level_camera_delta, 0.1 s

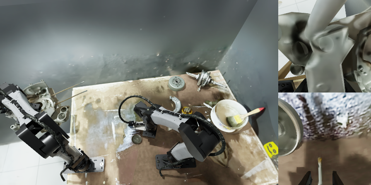R 64 902 329, 0 100 0, 21 0 98, 31. L -495 763 339, -14 99 -1, 6 1 100, 47. Camera 922, 1 83 55, 100 -1 0

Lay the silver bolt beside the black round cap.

R500498499500500500501 L500500500500500500455
